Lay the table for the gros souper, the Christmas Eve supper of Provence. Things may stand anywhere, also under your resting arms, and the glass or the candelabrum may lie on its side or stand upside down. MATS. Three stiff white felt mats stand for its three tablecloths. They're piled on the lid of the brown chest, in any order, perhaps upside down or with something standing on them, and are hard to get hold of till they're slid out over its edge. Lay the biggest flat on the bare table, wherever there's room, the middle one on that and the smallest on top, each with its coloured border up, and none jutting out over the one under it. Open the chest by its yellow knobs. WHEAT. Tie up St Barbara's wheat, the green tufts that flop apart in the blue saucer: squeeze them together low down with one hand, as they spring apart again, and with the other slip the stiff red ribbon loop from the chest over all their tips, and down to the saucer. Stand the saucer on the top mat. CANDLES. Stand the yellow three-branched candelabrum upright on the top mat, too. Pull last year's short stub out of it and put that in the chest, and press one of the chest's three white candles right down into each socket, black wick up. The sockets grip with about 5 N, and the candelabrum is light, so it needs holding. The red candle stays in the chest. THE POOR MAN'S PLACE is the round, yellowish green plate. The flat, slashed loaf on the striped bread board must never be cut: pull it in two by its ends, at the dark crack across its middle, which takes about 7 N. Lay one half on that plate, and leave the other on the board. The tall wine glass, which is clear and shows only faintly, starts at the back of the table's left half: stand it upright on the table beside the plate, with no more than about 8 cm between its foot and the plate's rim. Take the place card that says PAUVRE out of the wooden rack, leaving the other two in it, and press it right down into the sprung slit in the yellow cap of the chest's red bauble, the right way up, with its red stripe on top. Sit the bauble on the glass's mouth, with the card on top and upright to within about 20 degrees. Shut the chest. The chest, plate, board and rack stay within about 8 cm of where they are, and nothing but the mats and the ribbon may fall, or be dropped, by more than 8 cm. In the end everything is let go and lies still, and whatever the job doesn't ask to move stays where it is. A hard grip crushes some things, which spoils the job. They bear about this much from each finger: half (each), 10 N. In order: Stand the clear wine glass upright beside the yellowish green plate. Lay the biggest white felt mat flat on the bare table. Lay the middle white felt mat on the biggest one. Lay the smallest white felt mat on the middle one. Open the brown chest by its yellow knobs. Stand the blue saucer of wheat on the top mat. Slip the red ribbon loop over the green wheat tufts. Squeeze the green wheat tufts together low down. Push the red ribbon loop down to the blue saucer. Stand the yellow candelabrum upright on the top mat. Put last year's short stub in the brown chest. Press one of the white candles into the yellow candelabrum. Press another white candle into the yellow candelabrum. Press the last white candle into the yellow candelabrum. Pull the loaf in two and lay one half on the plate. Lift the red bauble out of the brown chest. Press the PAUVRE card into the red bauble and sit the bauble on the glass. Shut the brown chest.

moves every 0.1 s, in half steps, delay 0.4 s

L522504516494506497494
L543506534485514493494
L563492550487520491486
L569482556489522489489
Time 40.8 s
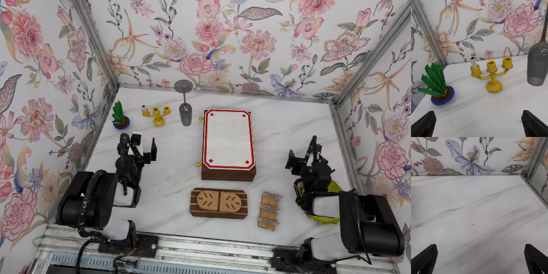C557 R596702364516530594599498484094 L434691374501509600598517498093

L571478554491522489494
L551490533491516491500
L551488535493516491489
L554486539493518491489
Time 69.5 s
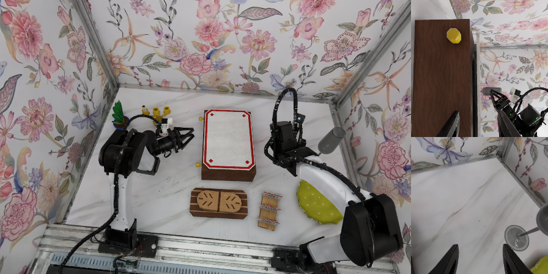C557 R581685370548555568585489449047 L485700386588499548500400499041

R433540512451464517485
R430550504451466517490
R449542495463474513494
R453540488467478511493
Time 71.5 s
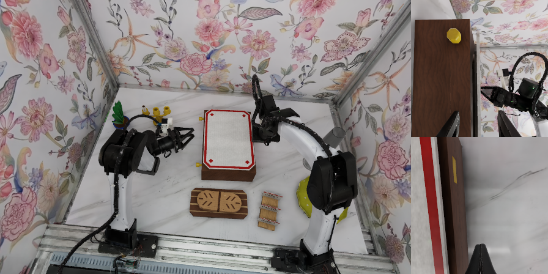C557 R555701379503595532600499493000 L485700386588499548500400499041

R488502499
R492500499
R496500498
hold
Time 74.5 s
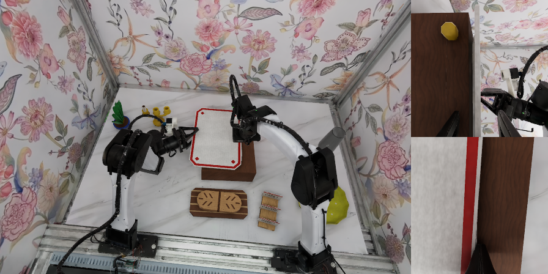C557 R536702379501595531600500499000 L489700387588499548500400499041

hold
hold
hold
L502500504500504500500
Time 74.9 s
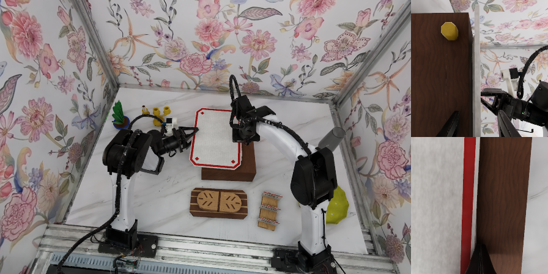C557 R536702379502595531600499498000 L489700387588499548500400499041

L503500508500508500500
L503500510500508500494
L500504504498510500494
L500506498496508500476
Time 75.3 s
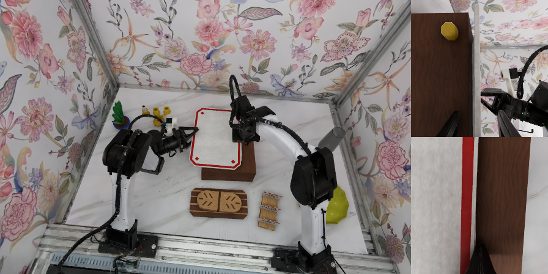C557 R536702379502595531600499497000 L489700387588499548500400499041

L498508496496506500480
L496506498496504500490
L496506498
L494504501
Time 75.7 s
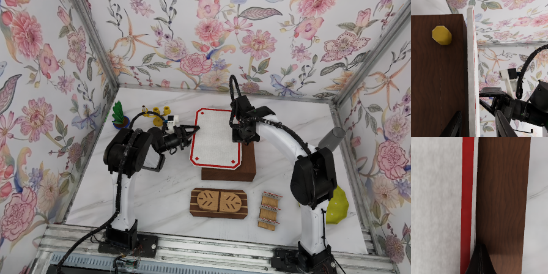C557 R536702379502595531600499497000 L491699389589498545499400497031

L494504501
L494504501498500500483
L496502500498498500483
hold
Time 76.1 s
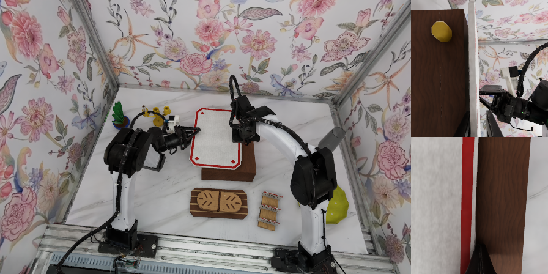C557 R536702379502595531600499497000 L491699388590498543499400498017

hold
hold
L496496500
L490492499498500500496
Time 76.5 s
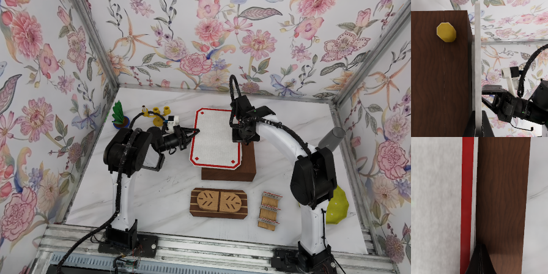C557 R536702379502595531600499497000 L490700388590499543500400499004

L481474494500498502496
L473456488502494504496
L457436474507492507496
L449422465515490509496
L435428466517492508496
L427446471515496509496
L438470478511500509496
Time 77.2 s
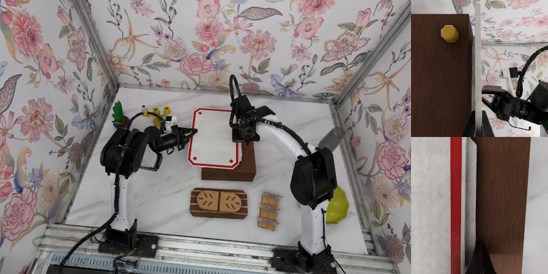C557 R536702379502595532600499497000 L487698387589501545501400501005

L438480480505504508496
L436480480503506508496
L440476481503506508496
L434472482503506508496
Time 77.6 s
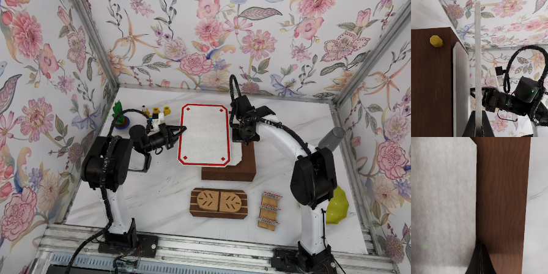C557 R536702379502595532600499497000 L476689384586502551505400496005

L434472484503508508496
L443472487503510506496
L439472488505510508496
L438476484505510510496
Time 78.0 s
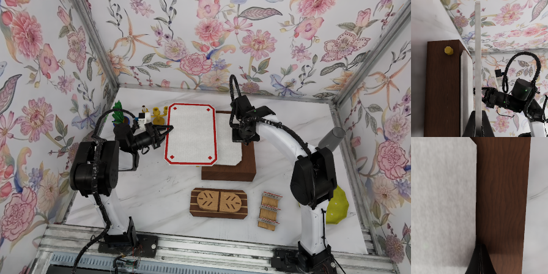C557 R536702379502595532600499497000 L464688384585505553507400497005

L440496475507510513496
L447514471507510513496
L469544465503512512496
L481562464499512508496
